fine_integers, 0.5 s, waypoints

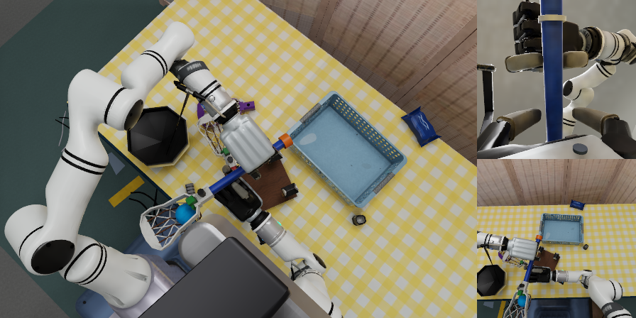R 313 100 268, 6 33 94, 21 92 -33, 32, tips -10 73 129, -9 128 136, -15 89 80, -33 88 75, -52 93 72. L 366 86 275, -3 -19 -98, -22 -96 19, 16, tips -7 80 127, -5 122 135, 5 90 80, 22 91 75, 41 97 72. Camera 210 -18 1110, 17 16 -97, 67 -74 0
31265,9997,26846,-3396,283,-2226,3233,-1026,7279,12869,-891,12828,13553,-1548,8870,8036,-3329,8786,7535,-5236,9332,7222,36606,8617,27502,29279,-3281,-94,1632,-670,7992,12749,-475,12165,13456,458,9032,8003,2241,9119,7519,4101,9726,7225

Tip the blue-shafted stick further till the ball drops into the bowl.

31604,9035,23628,-4641,831,-3218,3793,-1026,7281,12868,-891,12826,13553,-1548,8870,8035,-3327,8787,7528,-5236,9332,7222,36087,15705,26073,29836,-84,-160,0,-670,7990,12749,-475,12148,13449,458,9032,8002,2241,9119,7519,4101,9726,7225
